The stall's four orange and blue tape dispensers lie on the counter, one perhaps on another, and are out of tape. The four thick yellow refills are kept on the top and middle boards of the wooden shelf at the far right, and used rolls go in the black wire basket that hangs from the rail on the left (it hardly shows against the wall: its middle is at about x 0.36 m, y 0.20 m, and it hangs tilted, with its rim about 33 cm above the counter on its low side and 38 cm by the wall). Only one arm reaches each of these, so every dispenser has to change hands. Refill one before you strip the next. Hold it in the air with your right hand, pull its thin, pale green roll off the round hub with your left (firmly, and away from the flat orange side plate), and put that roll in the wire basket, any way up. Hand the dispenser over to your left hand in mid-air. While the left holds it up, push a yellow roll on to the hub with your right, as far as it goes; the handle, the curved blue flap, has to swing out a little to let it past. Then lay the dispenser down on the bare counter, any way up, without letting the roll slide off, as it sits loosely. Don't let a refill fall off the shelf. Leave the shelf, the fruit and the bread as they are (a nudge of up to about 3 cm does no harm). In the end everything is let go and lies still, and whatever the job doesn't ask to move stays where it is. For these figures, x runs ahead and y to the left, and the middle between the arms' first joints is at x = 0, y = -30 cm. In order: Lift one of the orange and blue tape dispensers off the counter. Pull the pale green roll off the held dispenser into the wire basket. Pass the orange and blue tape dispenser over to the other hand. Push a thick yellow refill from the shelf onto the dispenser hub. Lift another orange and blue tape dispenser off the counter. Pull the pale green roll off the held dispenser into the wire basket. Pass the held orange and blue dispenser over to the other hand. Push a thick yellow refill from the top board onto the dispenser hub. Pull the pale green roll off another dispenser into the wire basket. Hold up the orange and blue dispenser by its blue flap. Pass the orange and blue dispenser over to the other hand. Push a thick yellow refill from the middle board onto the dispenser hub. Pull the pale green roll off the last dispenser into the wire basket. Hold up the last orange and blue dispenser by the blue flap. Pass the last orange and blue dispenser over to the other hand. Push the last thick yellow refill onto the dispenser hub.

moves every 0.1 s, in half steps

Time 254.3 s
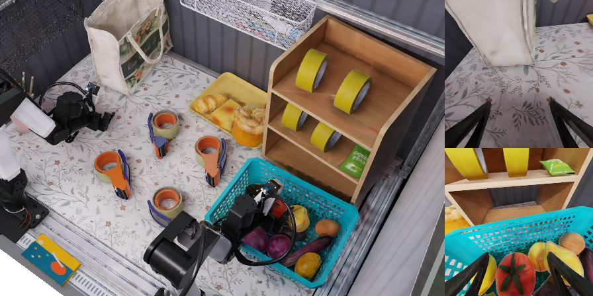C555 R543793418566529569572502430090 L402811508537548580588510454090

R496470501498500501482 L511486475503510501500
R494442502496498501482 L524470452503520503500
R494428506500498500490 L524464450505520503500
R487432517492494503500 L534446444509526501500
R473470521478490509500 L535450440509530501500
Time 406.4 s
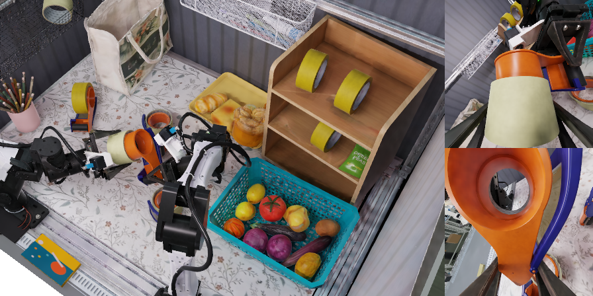C555 R451774422413547513538550578046 L436765435592507539522572435086

L499496503
L499496503
L499496503
hold
R504496499 L494500502
R509494497 L489504504
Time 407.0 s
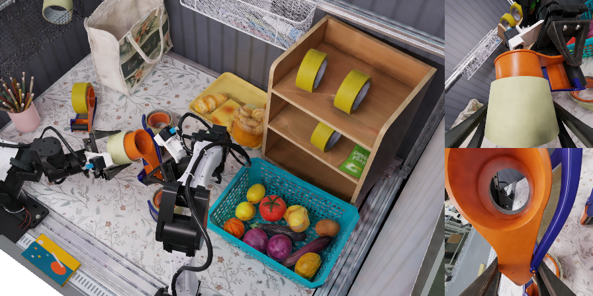C555 R451774422413547513538550578046 L436766435592507539522572435086

R512492498 L485508505
R512490498 L483510506
R515484506501502502490 L472506518495494497500
R513476515499506504490 L463502527493492498500
R501468540500512506490 L457484542486484496500
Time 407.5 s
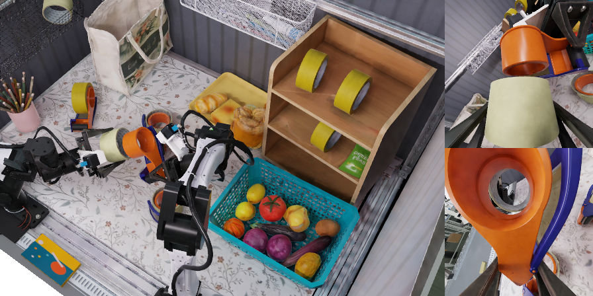C555 R453771422413547513539549578046 L430765438590506544527571435086

R487464561499516509490 L460474551480480496500
R478466568499518509490 L468476549478480499500
R470462582502518512490 L473468551478480499500
R469458590505520515490 L472460549478478497500
R471454598508522516490 L472460549478478497500
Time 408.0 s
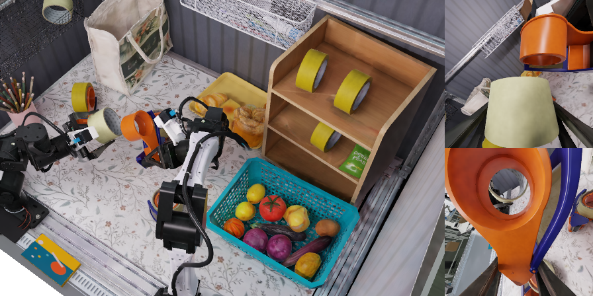C555 R450767433414548520546551573046 L422759450580508559542564435086

R471448602508524518490 L472458549477478495500
R467442606509524520490 L470460550477476495500
R467438604509522520490 L471464547479476494500
R467436606507524521490 L471462545480476492500
R470434607505526522490 L470462548480474492500
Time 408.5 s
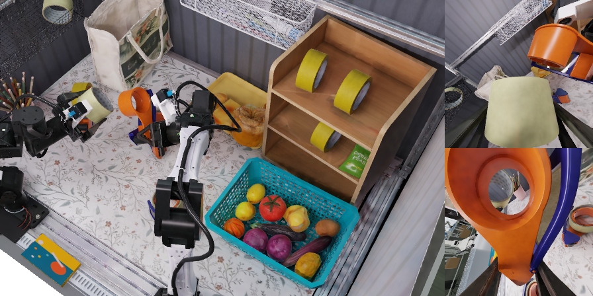C555 R445762446415543529551556566046 L416752460569511572555556438086

R471436604504526520490 L471462547482476491500
R473434608502530520490 L472458549482474489500
R473432610501532521490 L469458552482472489500
R479436597502530520490 L475464544484476489500
R481434597499530522490 L471462547483474487500
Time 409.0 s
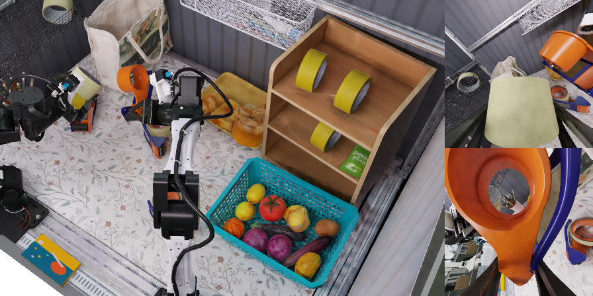C555 R439755463416537539553568550046 L409743472551514585573546449086

R481430597497532524490 L469462552483472487500
R484432585501528521490 L475464546484476489500
R481432582501528523490 L471462547485474486500
R481432582499528523490 L468462549484472484500
R485432576503526522490 L470468544485476486500
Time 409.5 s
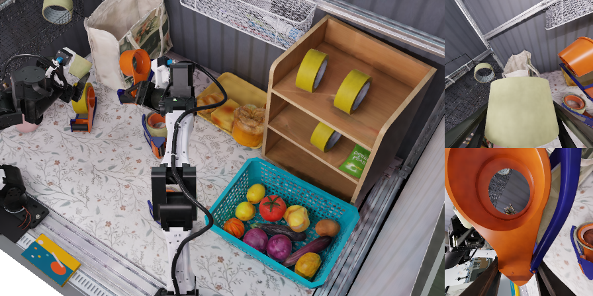C555 R435751475418534547552579532046 L402735483532517593586536464086

R485432575503526522490 L467466547486474484500
R486430572502526525490 L464466550484474484500
R487430570506524523490 L469470546487476485500
R489430563507522521490 L465468547486476484500
R490432558507520521490 L463472548486476482500
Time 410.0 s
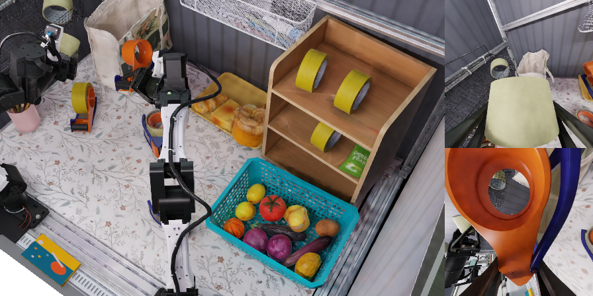C555 R433748483421532552547587517046 L395729492516520597594528479086

R492432553512518517490 L466474545486478484500
R494440540515514514490 L465474547484478482500
R497446528518510509490 L463478548483478480500
R498446526521508508490 L466482545484482482500
R498446526525506504490 L464488544481482481500
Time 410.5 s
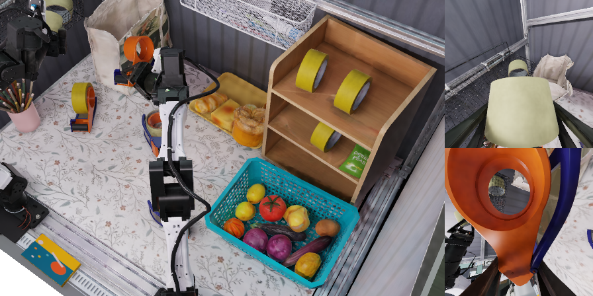C555 R432747486422531554542590509046 L384721503496524597599517500086

R498448526527506504490 L462490544479480480500
R497446524527506504490 L469492540479484482500
R499448522527504504490 L463500540477482480500
R498452520524504503490 L456510540472480480500
R501458515522502501490 L464512531475484483500
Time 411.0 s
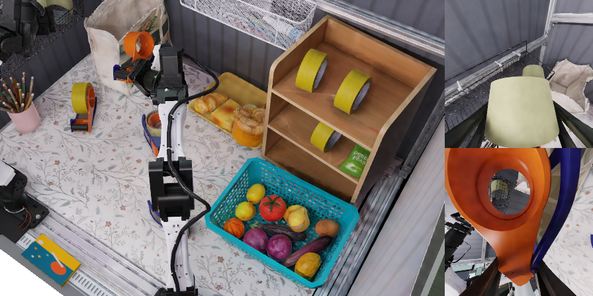C555 R432744488423529557542590511046 L374716513481533592598507517086

R500466513519502500490 L462520532473482482500
R501478508513500500490 L456526533468480479500
R499488504509500501490 L465520528475484481500
R499492503 L464542531473482482500
L468560525470484480500
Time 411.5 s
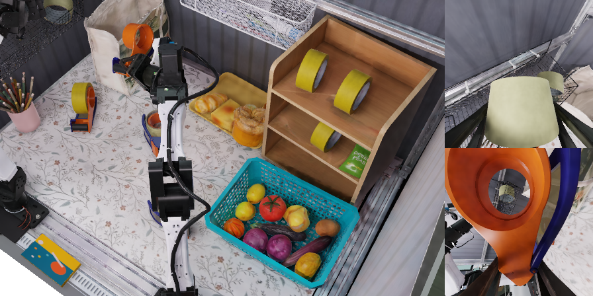C555 R432739490423523560541589519046 L363716522468546583594501535086

R499504498 L474552530473486482500
R499508498 L482562523476492485500
R499508498 L501564510481500487500
R499508498 L510560505484504489500
R499508498 L510552505488504489500
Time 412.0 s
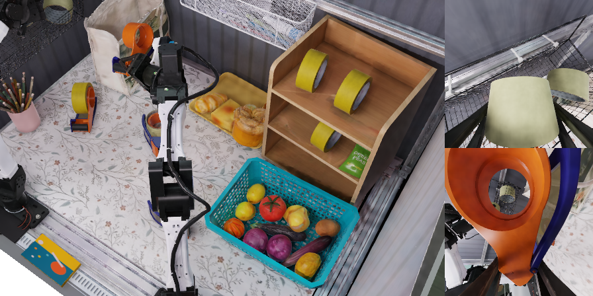C555 R432739490423523560541589519046 L359726526465557574591502542086

R499508498 L508530506494504489500
R499508498 L508526506496504489500
R499506498 L510518505499504490500
R499504498 L508518504499504490500
L507516502499504490500
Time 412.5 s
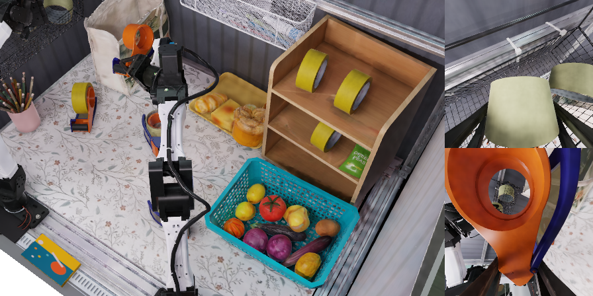C555 R432740490423523560541589518046 L359732527465560572591503542086

L507516502499504490500
L508510499501504489500
L508502497501504491500
L508498497501504491500
L507494496501504491500
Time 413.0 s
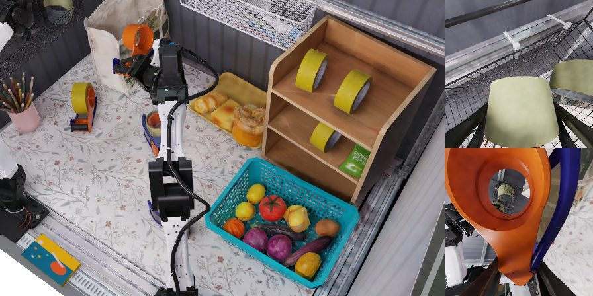C555 R432740490423523560541589518046 L359734528465560572591503542086

L507496496501504491500
L507496496501504491500
L505496496501504491500
L503496497
hold
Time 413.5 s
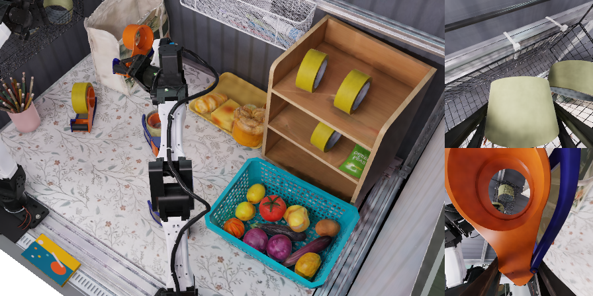C555 R432740490423523560541589518046 L360733527469561573591498540086

hold
hold
hold
hold
L500502500499498503514
L500502500499498503505
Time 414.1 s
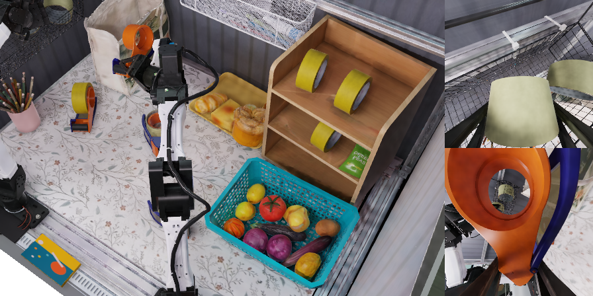C555 R432740490423523559541589518046 L360733527470561573592498540088

hold
hold
hold
hold
L499478496503500503500
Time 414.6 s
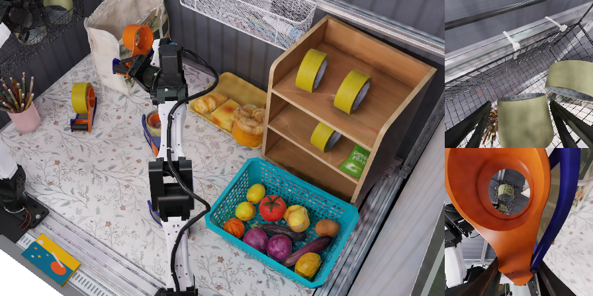C555 R432740490423523559541589518046 L360733527469561573591498541089

L501454489505500503500
L520434470512506504500
L537432452515514506500
L555468438513522508500
L558484428515526508500
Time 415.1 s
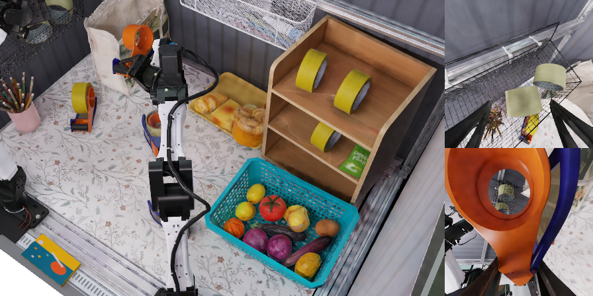C555 R432740490423523559541589518046 L366723520474554580594495534089

L554498434515526506500
L558502447520528504500
L563508456524530503500
L561512463522528501500
L565504462525528498500
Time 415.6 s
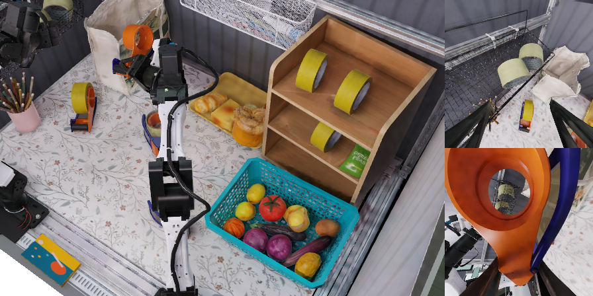C555 R432740490423523559541589518046 L377726506489546588599495515089

L567502461528528497500
L561508463527526498500
L561508463528526495500
L563506462529526492500
L561508463527524491500
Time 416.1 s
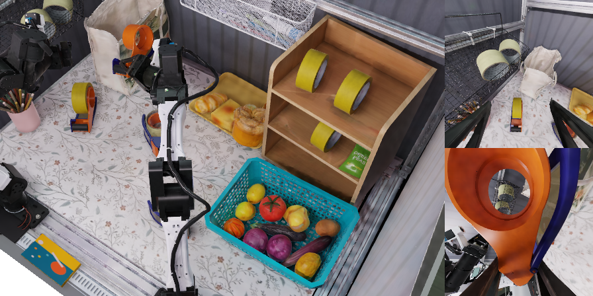C555 R432740490423523559541589518046 L389731496507534594600492495089

L563506460528524489500
L565506460529524486500
L561508461527522487500
L562506458526522483495
L565504455525522479495
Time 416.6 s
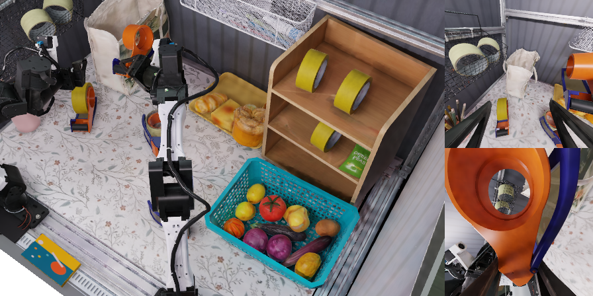C555 R432740490423524559541589518046 L400736487523522595597488479088

L561506457523522480494
L563508454522522478494
L562508452523522473494
L561506450521520474495
L558502453518520473500
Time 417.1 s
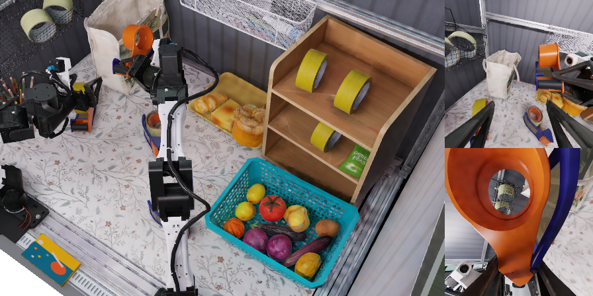C555 R432740490423524559541589518046 L413741476540507591590480462078

L553496462517516473500
L548502467513514477500
L543504471511514482500
L536502475510512484500
L523498482507510489500
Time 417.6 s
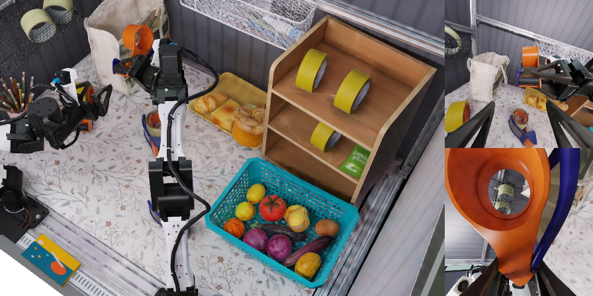C555 R432740490423524559541589518046 L421742470547497588584472454078

L520502491506508492500
L520506498505506496500
L525512500506508498500
L526514502504508501500
L526512502504510501500
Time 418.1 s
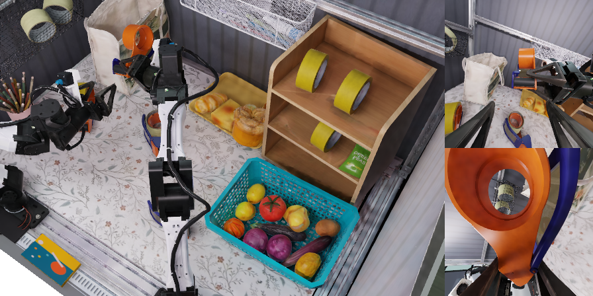C555 R432740490423524559541589518046 L424741470547493588583469453078

L526510502504510501500
L522510501504510501500
L518508498504510501500
L514506498504508501500
L513508496505508503500
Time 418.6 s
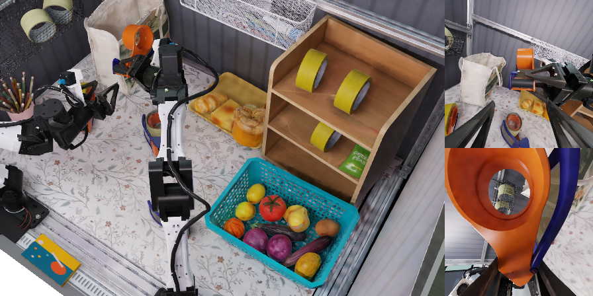C555 R432740490423524559541589518046 L426741471548492587582467452078

L511510496504508505500
L511510496504508505500
L509510497502506506500
L508508497501504504500
L504504499
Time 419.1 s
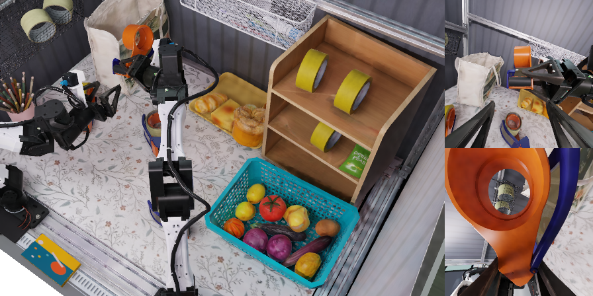C555 R432740490423524559541589518046 L427743471550492586581469450078

hold
hold
hold
hold
L518502523501506497500
L533502542501512496500
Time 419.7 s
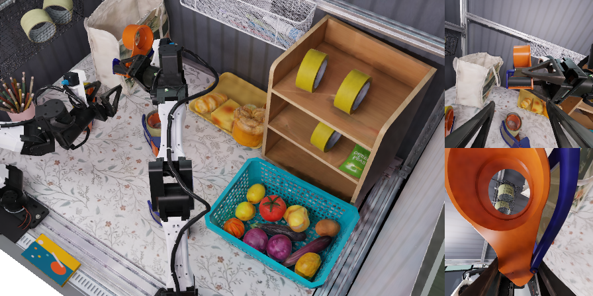C555 R432740490423524559541589518046 L428744473551492586581470449078

L535502541501512496500
L540488531499514492500
L539466523501512485500
L535458529503510482500
L526460521503506484500
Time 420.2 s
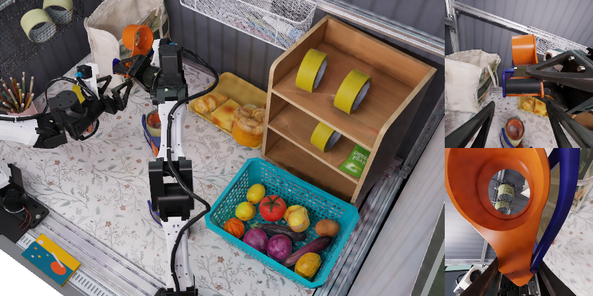C555 R432740490423524559541589518046 L433747481555494584580472446078

L522462516501506485500
L521462512502504487500
L520462515502504487500
L516464516502502487500
L513466513500502487500
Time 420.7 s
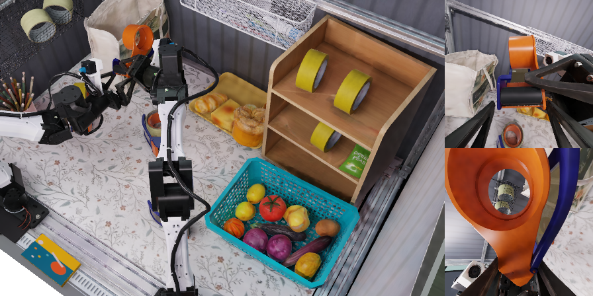C555 R432740490423524559541589518046 L436746484556493583578471445078

L510474505499500492500
L506482498501500496500
L505484496
L506486498
L504484499
L504484499
L504486499
L504486499
L504486499
L502486499
